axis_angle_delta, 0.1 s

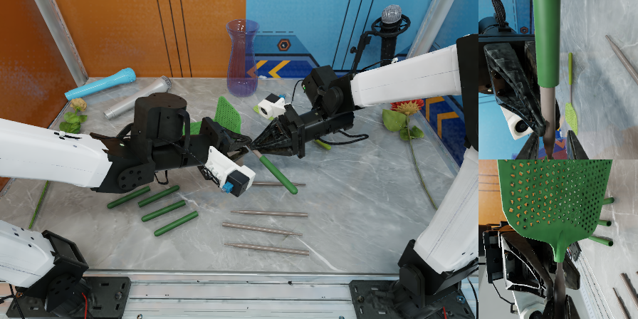R 239 -32 155, -29 93 -22, 13 -19 -97, 9. L 245 -5 152, 47 -82 -33, -19 27 -94, 23. Camera -157 -1 541, 68 1 -73, 1 -100 0

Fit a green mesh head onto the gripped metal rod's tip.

right position: 0.0 0.0 0.0; rotation: 0.31 -0.94 0.12 0.1; gripper: 0.0
left position: 1.3 0.8 0.1; rotation: 0.00 -0.27 0.96 3.6; gripper: 2.4
